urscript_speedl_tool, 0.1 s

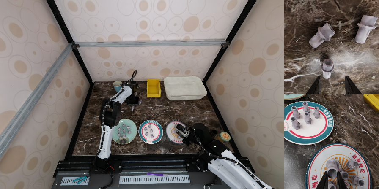R 241 777 294, -54 64 55, 56 -22 80, 14. L -74 830 541, 7 100 5, 99 -7 -11, 36. Camera 877, 0 78 62, 100 0 0

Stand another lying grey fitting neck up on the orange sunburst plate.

speedl(in_tool([0.000, 0.005, -0.003, -0.02, 0.05, -0.02]), a=5) # right
rq_move(232) # right
speedl(in_tool([-0.003, 0.001, -0.007, -0.05, 0.03, 0.03]), a=5) # left
rq_move(151) # left
